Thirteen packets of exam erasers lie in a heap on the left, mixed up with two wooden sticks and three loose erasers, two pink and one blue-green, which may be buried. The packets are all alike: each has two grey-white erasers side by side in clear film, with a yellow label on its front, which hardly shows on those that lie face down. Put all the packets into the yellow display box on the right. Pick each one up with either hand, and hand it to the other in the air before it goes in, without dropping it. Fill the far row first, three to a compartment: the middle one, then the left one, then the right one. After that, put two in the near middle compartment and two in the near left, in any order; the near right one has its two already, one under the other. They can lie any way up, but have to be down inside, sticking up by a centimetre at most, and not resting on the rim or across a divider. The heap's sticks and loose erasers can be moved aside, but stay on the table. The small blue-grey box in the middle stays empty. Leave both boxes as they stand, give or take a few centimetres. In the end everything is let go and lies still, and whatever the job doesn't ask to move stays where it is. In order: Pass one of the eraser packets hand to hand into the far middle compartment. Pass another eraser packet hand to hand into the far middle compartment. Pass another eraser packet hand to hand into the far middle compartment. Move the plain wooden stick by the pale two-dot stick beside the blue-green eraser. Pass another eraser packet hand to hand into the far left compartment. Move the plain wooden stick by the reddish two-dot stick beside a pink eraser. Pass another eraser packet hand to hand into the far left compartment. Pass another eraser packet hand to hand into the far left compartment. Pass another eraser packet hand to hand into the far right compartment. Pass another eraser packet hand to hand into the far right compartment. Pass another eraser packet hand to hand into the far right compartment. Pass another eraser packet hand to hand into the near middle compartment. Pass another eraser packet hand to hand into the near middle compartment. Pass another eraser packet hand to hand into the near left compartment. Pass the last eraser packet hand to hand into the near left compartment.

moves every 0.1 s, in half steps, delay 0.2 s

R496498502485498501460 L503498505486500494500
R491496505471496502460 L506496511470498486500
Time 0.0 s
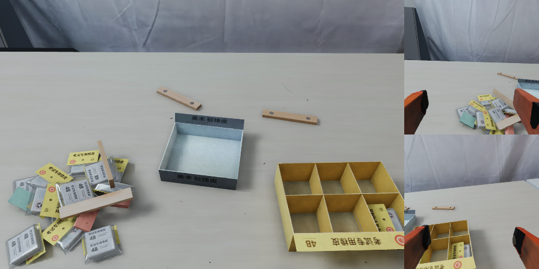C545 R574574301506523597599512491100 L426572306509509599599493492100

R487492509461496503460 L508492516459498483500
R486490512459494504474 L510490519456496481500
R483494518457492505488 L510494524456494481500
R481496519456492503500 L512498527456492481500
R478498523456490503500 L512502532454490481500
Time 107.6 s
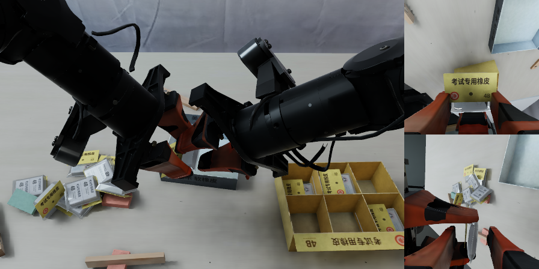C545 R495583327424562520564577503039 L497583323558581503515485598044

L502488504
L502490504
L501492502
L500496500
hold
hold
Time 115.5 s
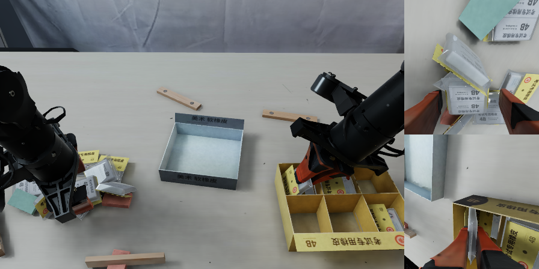C545 R537608335449586499586551500008 L453614334512597520465485593066

R498508496 L500506491
R498506496 L500506491
R498506496 L500506491
R498506496 L501504493
L500502496
hold
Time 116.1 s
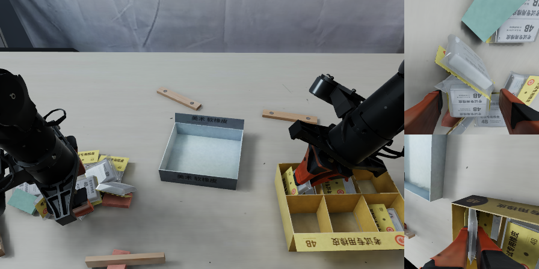C545 R536609335449586499586551501008 L453615334513597520465486593066

hold
hold
R500498500500500500514 L500500500500500500460
R503496501500500500511 L500500500500500500460
R509486500500500500507 L500500500500500500460
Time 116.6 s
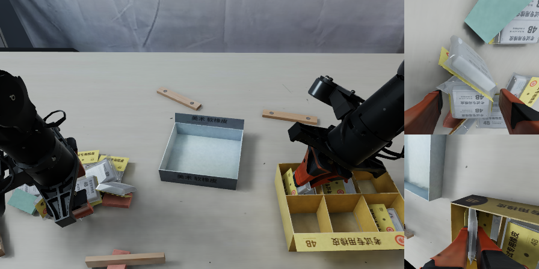C545 R536609335450586499586550501009 L453615333513597519465486593058

R516474500 L499502498500500500464
R521462500 L499500498500500500465
R522456499 L500500500500500500466
R521458500 L500500500500500500466
R518464500
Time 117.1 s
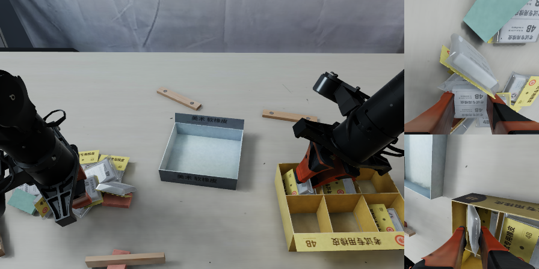C545 R538607335449586499586551501018 L453615334513597520465486593035

R516468500
R516472500
R516472500
R515474499
R513474500
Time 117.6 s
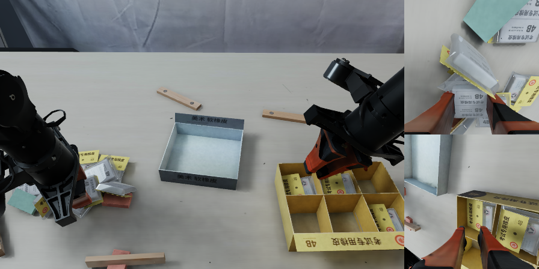C545 R540602335449586499586551501018 L453615334513597520465486593035

R512480501
R510484502
R507488501
R507488501
R507488501
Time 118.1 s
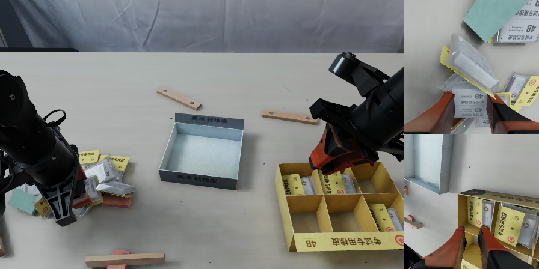C545 R541599335449586499586551501018 L453615334513597520465486593035

R507488501
R504490500
R503494501
hold
hold
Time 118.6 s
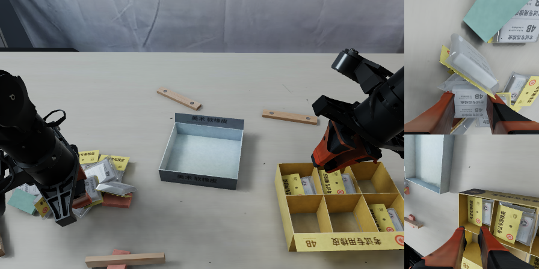C545 R542598335449586499586551501018 L453615334513597520465486593035

hold
hold
R479496495503500505522 L507472496498504496490
R460492492507500510522 L513442495496508493490
R447490490508500511510 L518426495495510491490
R433490488510500515500 L535418497496518484490
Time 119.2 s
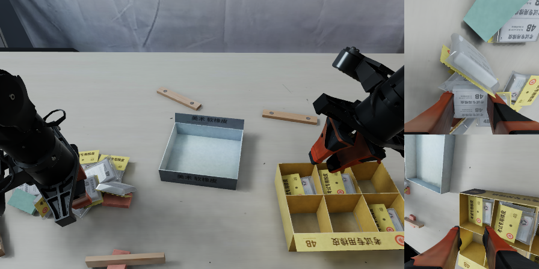C545 R541597335449586500586551501034 L454614333514597519466487593036

R426490489514502518500 L550420496495524478490
R442494492512502514500 L542440498496520480490
R439494492510504515500 L552448495497522477490
R430492492510504515500 L562450494498526471490
R418488487511506517500 L575450492503530467490
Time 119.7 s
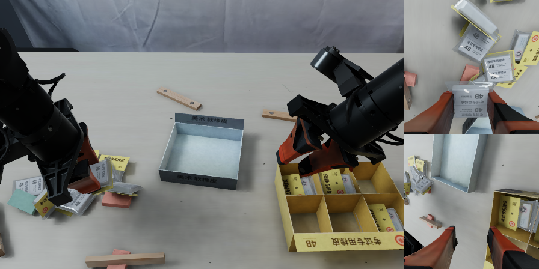C545 R529594332440580505580559505039 L462602331526596511479495598036

R413486485512506518500 L581454491504532464490
R414484487509508518500 L581460491507532462490
R416484488508508519500 L580464489510532463490
R419478489508510519500 L578466488512530462490
R424476488507510517500 L571468489512530462490
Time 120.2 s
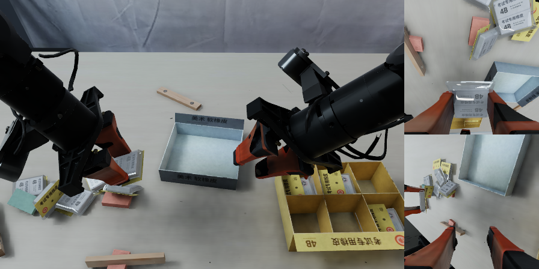C545 R513591329432572512573568506039 L475594328549587505497496600036

R449484493504508512500 L549478490507520474490
R459480495503508510500 L542478489507516478490
R463478495502508508500 L536478487505512484490
R465476494502508508500 L536478487505514484490
R472482494499506507500 L528480489504510486490
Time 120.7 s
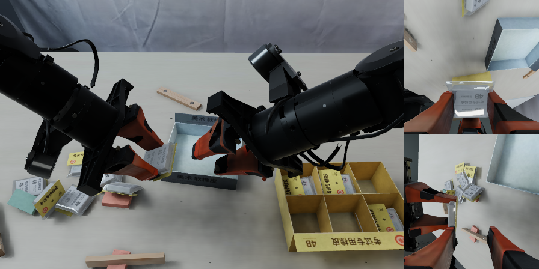C545 R500586327425564517566575505039 L486589327565576502511488599036

R484490500500504504500 L527480490502506490490
R493496504 L525480491500504496490
R496498505 L523480492
R496498505 L522478495
R496498505 L520476499
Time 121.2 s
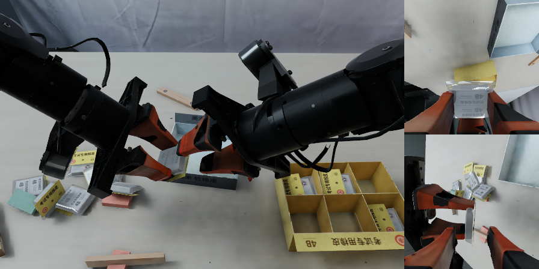C545 R496584326424562518564577504039 L491587325569572500515485598036

R497498504 L518474500
L518474500
L514476501
L510478502
L506480506
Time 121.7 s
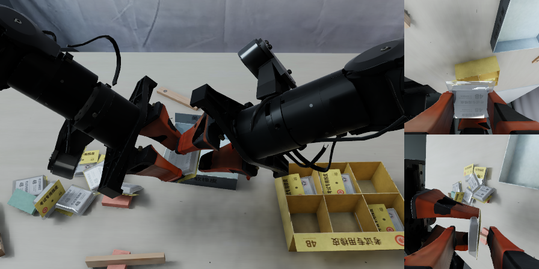C545 R496583327424562519563577504039 L494586323569572499516487598036

L505480504
L505480504
L503480505
L503484505
L503492501
